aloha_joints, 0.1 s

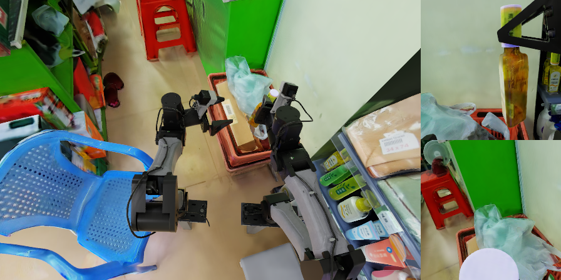R joints 16 42 42 -11 13 15, 304 -118 298, 98 5 -21, 0 -98 -22, 27. L joints 2 67 33 29 72 8, 282 21 254, 33 -94 -5, -94 -33 -5, 87. Camera -162 46 881, 47 2 -88, 6 -100 1
[0.036, 1.162, 0.576, 0.504, 1.265, 0.133, 0.94, 0.278, 0.740, 0.740, -0.200, 0.228, 0.264, 0.29]

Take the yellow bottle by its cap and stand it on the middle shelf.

[0.052, 1.176, 0.577, 0.419, 1.327, 0.145, 0.96, 0.269, 0.635, 0.582, -0.286, 0.523, 0.297, 0.00]
